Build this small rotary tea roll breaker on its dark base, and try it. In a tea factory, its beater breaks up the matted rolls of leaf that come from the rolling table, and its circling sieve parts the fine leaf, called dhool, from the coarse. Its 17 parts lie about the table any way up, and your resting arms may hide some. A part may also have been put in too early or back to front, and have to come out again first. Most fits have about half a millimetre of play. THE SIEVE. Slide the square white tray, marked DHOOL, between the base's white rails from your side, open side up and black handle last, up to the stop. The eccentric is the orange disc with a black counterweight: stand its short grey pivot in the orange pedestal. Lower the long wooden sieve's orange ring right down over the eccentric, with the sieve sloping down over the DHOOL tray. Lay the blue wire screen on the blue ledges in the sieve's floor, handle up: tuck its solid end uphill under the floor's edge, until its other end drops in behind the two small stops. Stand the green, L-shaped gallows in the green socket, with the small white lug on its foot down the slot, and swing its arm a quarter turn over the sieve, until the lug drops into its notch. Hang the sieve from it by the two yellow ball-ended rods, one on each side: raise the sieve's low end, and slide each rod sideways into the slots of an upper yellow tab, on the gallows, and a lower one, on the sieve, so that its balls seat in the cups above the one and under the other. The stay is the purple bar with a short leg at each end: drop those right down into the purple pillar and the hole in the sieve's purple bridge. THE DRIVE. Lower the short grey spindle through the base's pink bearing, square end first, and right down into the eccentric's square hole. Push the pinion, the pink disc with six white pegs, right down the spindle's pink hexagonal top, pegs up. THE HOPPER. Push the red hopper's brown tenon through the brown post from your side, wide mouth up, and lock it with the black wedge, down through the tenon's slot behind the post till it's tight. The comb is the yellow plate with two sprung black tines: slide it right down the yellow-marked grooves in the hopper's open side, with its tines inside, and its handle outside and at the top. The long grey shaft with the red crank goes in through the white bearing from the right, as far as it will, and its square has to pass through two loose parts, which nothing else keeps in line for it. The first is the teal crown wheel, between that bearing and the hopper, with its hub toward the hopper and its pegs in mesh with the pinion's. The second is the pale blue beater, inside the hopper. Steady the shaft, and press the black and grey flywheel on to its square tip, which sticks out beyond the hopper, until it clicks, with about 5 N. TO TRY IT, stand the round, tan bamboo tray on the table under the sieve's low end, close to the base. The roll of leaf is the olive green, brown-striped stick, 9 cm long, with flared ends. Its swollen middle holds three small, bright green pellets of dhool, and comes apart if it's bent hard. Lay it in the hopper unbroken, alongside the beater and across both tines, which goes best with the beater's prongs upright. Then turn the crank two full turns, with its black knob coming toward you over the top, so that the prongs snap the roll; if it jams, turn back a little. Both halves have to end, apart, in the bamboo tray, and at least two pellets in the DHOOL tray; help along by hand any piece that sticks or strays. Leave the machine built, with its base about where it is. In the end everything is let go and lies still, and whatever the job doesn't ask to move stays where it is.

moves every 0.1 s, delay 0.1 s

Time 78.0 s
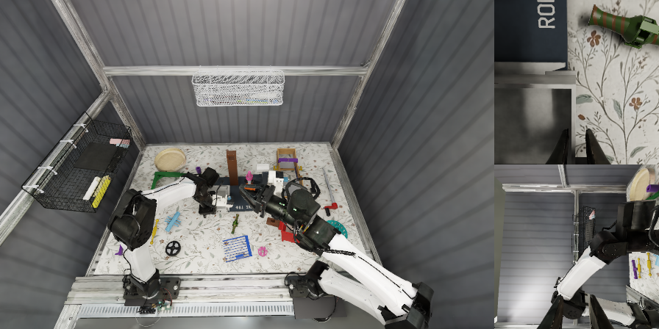C551 R494633329414499551499600501024 L461716349519598500504499400015

L500499496
L500499497
L500499497
L500499497
L500499498
hold
